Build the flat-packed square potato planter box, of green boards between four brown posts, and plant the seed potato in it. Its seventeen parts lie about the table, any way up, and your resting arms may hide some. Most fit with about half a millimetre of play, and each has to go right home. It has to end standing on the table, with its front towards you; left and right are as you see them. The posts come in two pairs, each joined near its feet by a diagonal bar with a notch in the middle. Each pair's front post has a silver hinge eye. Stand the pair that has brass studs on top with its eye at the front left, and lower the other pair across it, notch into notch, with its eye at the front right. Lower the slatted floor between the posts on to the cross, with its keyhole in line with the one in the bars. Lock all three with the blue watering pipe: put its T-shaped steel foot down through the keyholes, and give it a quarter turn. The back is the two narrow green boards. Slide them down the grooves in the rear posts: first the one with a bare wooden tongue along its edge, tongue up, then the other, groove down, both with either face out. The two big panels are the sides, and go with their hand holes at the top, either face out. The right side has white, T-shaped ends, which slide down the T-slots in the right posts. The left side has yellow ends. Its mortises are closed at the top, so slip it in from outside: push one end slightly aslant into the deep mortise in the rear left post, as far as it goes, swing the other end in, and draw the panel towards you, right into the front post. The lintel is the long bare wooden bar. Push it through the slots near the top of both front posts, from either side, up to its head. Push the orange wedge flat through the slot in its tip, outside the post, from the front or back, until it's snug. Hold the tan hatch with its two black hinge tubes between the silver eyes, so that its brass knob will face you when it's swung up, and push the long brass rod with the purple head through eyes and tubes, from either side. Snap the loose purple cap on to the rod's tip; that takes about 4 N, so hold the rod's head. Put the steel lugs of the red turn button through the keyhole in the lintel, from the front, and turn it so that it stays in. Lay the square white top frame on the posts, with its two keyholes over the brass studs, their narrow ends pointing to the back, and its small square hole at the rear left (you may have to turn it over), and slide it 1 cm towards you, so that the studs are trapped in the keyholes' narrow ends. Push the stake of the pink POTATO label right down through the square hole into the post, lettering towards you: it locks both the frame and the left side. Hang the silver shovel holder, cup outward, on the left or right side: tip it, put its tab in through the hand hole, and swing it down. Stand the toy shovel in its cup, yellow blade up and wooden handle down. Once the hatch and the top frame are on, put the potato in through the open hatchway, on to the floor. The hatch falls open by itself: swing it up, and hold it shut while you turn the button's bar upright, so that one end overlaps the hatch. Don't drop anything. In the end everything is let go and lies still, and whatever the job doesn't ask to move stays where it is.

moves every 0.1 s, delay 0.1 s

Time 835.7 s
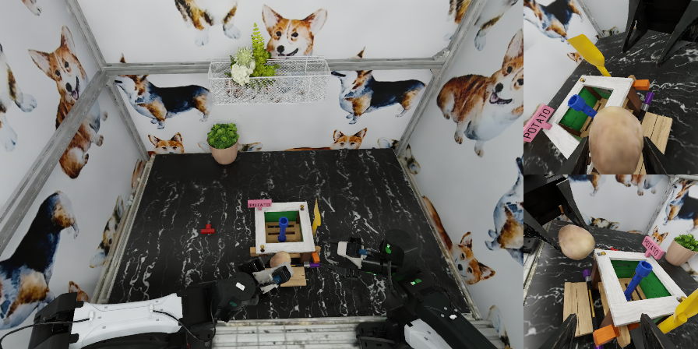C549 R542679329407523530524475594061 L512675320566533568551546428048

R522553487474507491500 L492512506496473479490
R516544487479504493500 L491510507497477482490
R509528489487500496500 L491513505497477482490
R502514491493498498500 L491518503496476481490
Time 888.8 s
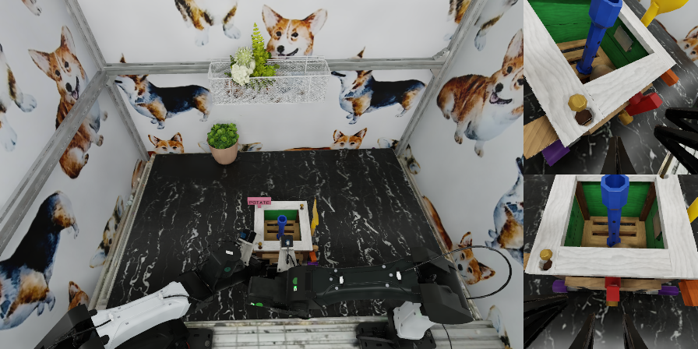C549 R515689324494570572600503505027 L502693330569553548571458444000

R536481507504488500510 L475500484497502506517
R534488509504488499506 L477500485497502506513
R528489511504486499509 L473498489499505508523
R519493509504483499508 L469497493500507511522
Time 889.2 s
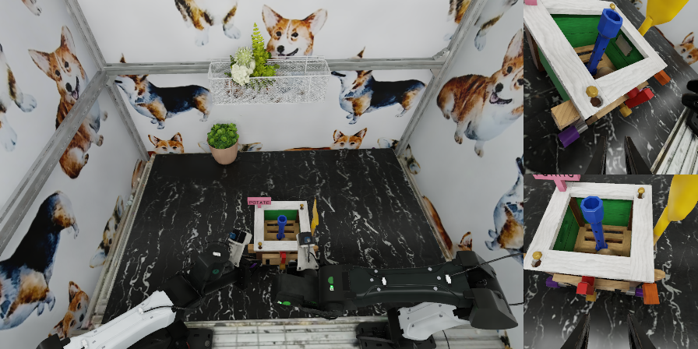C549 R526683325486567573599505514038 L496688328569552550572459444022

R523497508503481498505 L463492496502508511512
R524493508503480500508 L465487496505512512512
R521491508503479501508 L467489496506515512512
R520493507504478500505 L470491497505517513506
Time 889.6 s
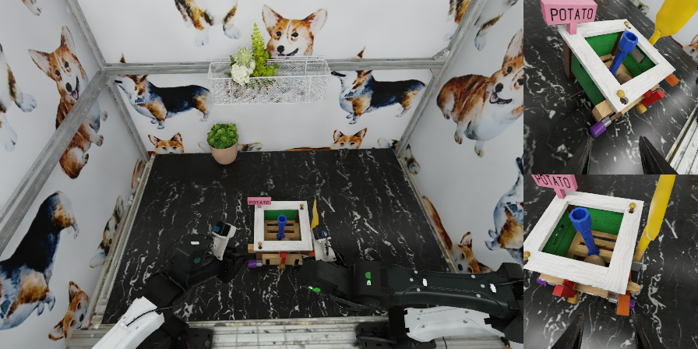C549 R536680329476565572596504528049 L484681332565552555575469442047

R519494506504477499509 L472493498506518513510
R518494505504475498509 L476491499507520512510
R516494504503475499505 L479491500507520511506
R515495503503473499500 L480489502508521510500
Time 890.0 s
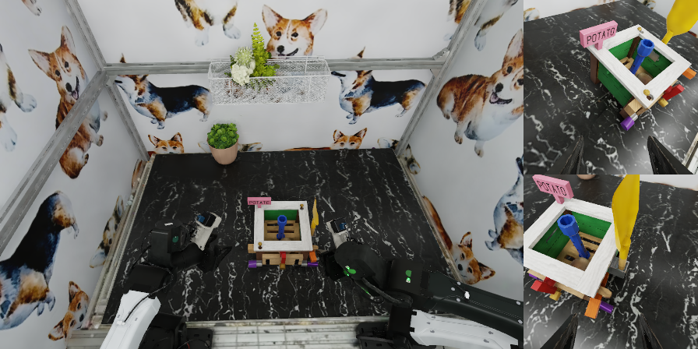C549 R547677333465562570591504542059 L471675337561555557574485435060

R514497501503471499500 L480488504509521509500
R510499499502471499500 L483489504509520508500
R509497496502468499500 L495495497505517504500
R507498494502467500500 L505500490502514501500
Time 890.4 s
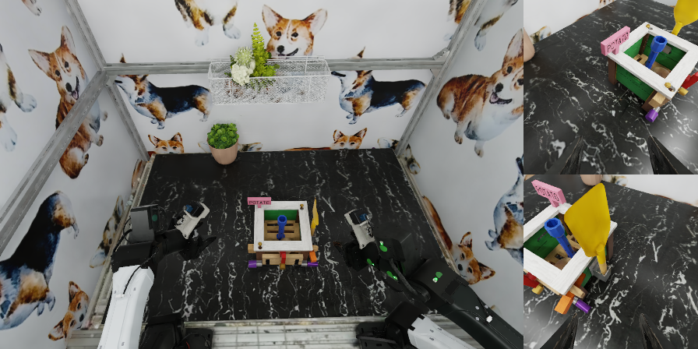C549 R558674338457560568585501553059 L461670343560557556568500427060

R505496493502467501500 L510503486499510499500
R499490491503469502500 L508502488498507498500
R493486491504470504500 L507501490497505497500
R492486491505474504500 L507501491497504497500
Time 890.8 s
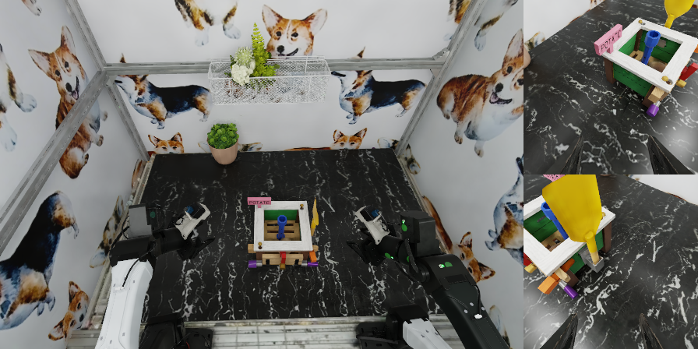C549 R566675340448562558575500567059 L462671342563558552562503422060

R493488491505479505500 L506501493497503497500
R494489492504482504500 L504500496498502498500
R495489493504485505500 L502500498
R497489495503487505500
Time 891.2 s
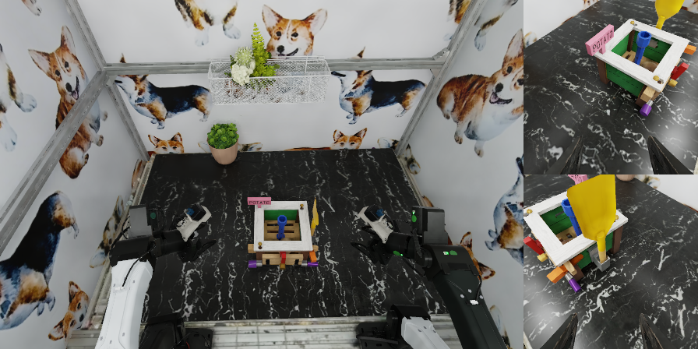C549 R568674340440561551564498577059 L463671340566557549560500420060

R498490496503488505500
R496490495502489505500
R493491495502491505500
R491492494502493505500
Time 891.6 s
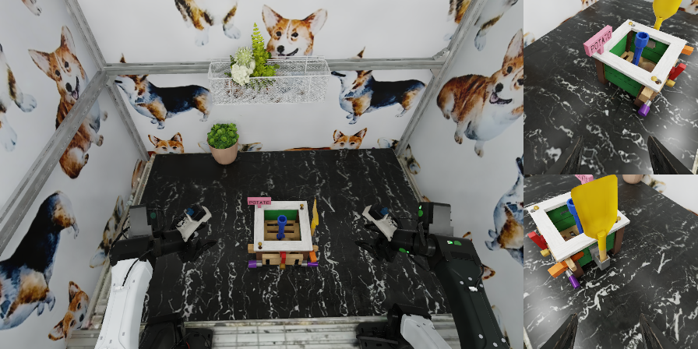C549 R570673340436560548559498581059 L463671340566557549559500419060

R492493495501495505500
R492492496501496505500
R493493496501496505500
R494493497501497504500
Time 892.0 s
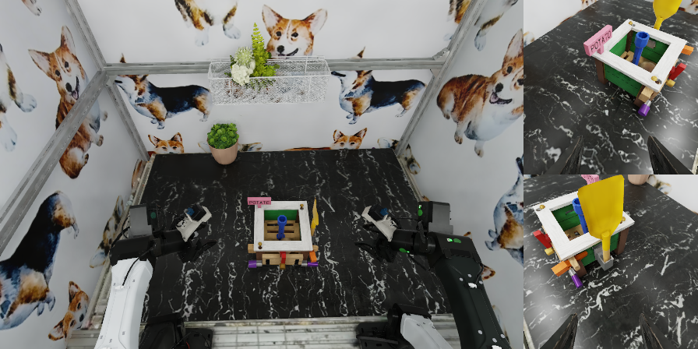C549 R569673340434560546556498583059 L463671340566557549559500419060

R496494498500498503500
R498496499
hold
hold
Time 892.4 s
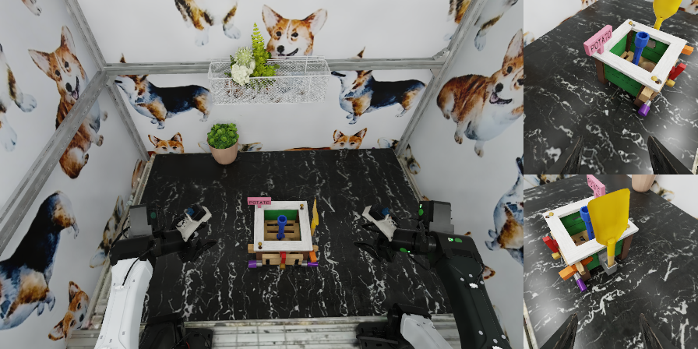C549 R568671339431557545554499584059 L463671340566557549559500419060

R500502500
R501502501
R501502501
hold
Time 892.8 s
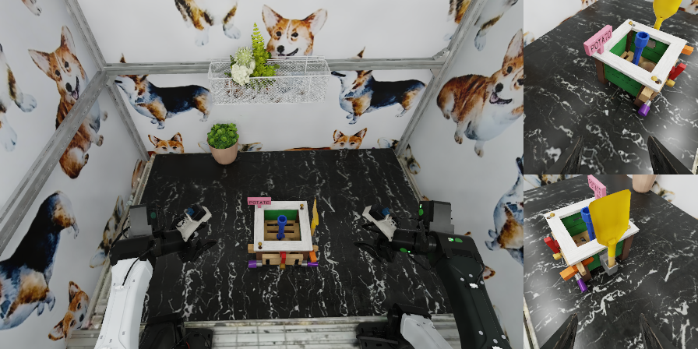C549 R568671339431557544554499584059 L463671340566557549559500419060

hold
hold
hold
hold
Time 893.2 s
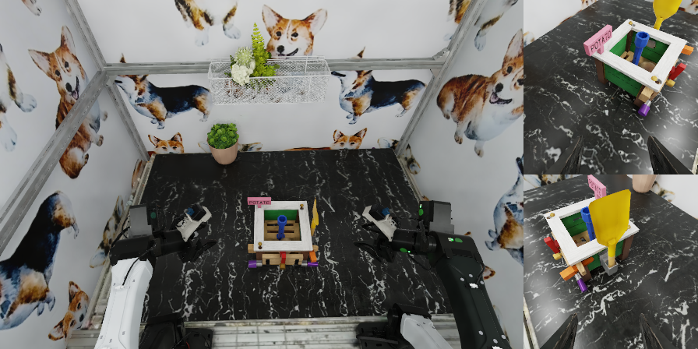C549 R568671339431557544554499584059 L463671340566557549559500419060

hold
hold
hold
hold
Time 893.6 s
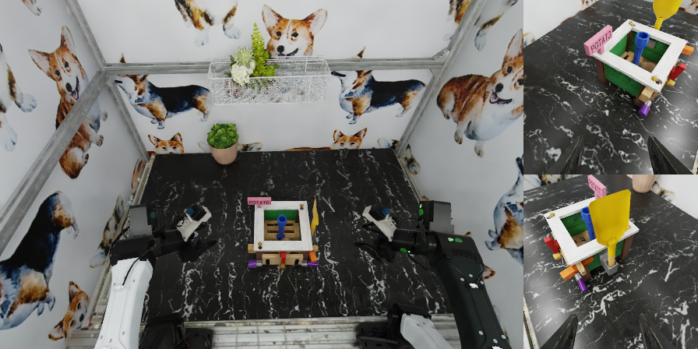C549 R568671339431557544554499584059 L463671340566557549559500419060

done
